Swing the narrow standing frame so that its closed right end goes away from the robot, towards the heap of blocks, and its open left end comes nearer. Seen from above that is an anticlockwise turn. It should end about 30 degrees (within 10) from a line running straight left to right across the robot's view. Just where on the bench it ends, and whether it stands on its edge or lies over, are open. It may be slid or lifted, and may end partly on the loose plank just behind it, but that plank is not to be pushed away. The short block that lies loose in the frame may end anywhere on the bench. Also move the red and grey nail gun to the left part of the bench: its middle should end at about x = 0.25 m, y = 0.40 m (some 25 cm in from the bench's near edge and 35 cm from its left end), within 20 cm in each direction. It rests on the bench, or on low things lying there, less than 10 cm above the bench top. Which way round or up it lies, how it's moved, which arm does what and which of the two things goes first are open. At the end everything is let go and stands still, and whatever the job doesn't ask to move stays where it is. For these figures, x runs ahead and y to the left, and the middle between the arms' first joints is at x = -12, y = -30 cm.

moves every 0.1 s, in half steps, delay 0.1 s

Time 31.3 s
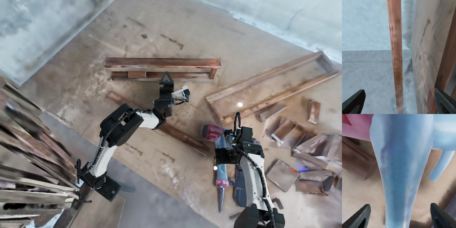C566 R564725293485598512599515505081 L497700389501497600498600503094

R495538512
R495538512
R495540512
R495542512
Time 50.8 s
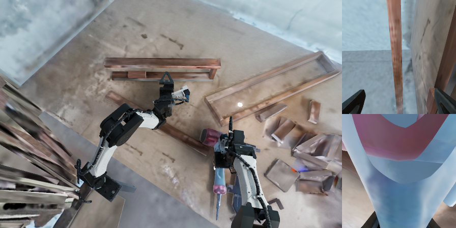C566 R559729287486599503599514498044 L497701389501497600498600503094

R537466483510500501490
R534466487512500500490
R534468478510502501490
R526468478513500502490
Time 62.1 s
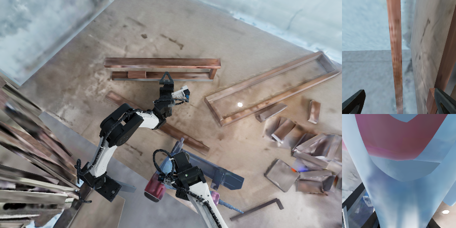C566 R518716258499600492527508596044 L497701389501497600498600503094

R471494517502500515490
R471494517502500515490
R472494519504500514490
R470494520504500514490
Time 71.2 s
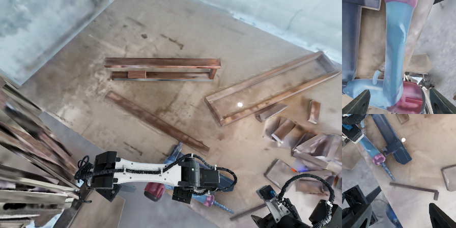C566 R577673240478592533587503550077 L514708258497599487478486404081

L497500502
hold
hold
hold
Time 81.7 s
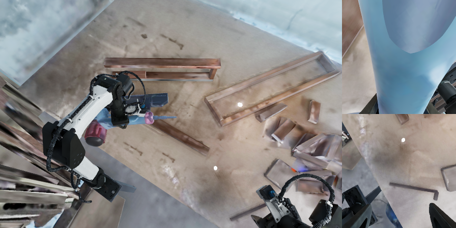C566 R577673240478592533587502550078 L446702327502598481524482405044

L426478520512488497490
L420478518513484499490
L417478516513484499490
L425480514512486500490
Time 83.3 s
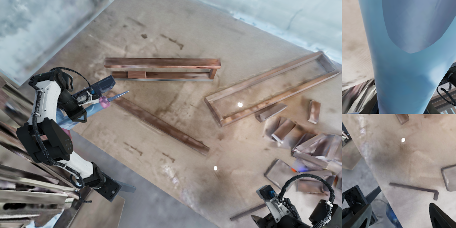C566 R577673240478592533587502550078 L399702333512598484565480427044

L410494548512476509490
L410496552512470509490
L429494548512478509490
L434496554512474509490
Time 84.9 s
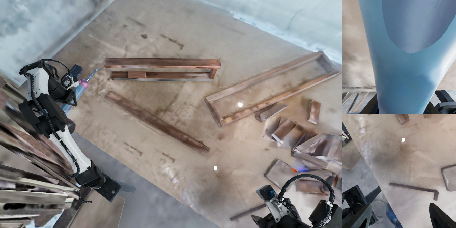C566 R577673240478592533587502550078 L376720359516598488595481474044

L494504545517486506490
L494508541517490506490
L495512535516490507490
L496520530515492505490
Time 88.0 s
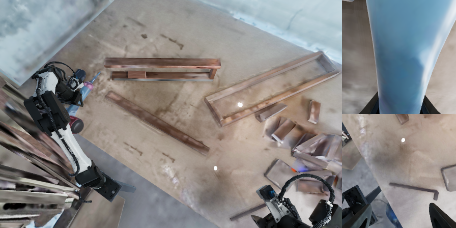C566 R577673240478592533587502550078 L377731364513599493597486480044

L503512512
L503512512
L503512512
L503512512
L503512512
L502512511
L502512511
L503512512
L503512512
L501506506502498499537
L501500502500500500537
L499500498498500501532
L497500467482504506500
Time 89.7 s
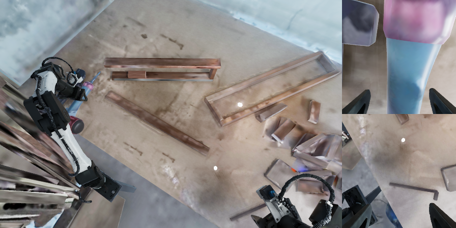C566 R577673240478592533587502550078 L377727373517598508597485481080

L502378427474508511500
L510372413477506511500
L525376391483506515500
L530372385492506518500
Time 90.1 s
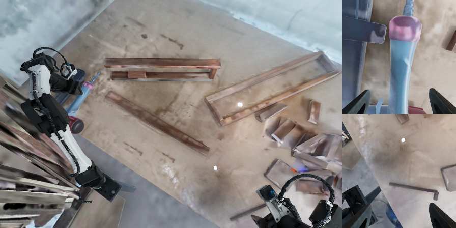C566 R577673240478592533587502550078 L378710373515598513597488481080

L533394386495506519500
L526422402495504519500
L511468424487504517500
L501504442478504513500
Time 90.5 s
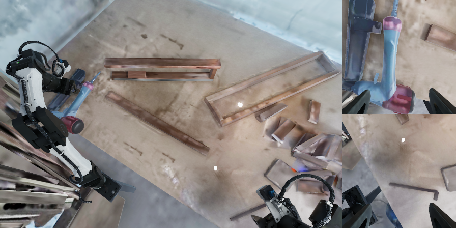C566 R577673240478592533587502550078 L383691363510596525598494480080

L495520452473504513500
L493522453472504512500
L495522452472504512500
L495520452472504512500
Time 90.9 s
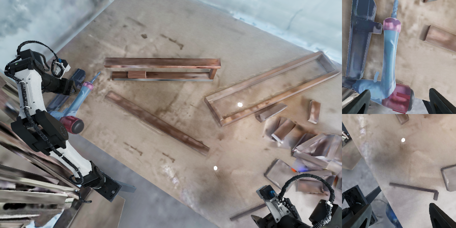C566 R577673240478592533587502550078 L383691363510596525598495481080

L493520453472504512500
L490518455475504512500
L489516458477502511500
L490512467482502508500
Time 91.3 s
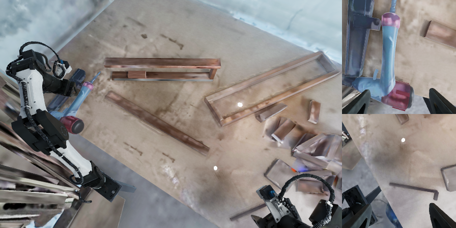C566 R577673240478592533587502550078 L383692360508598520598496480080

L491508477487502505500
L495506487493502504500
L497504495
hold
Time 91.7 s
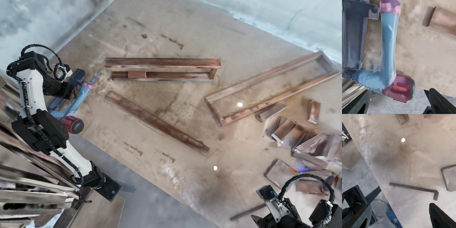C566 R577673240478592533587502550078 L382693357505599514598498479080

hold
hold
hold
hold
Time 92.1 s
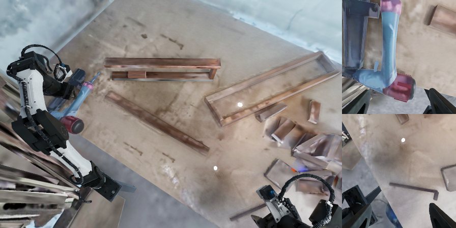C566 R577673240478592533587502550078 L382693357505599514598498479080

hold
hold
hold
hold
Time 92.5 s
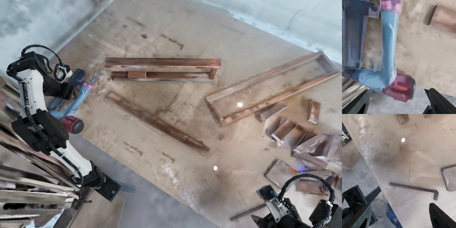C566 R577673240478592533587502550078 L382693357505599514598498479080

hold
hold
hold
hold
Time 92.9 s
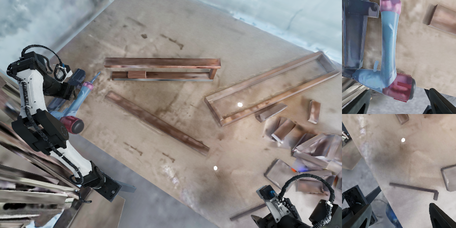C566 R577673240478592533587502550078 L382693357505599514598498479080

hold
hold
hold
hold
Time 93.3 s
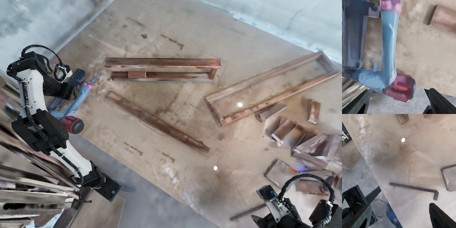C566 R577673240478592533587502550078 L382693357505599514598498479080

done
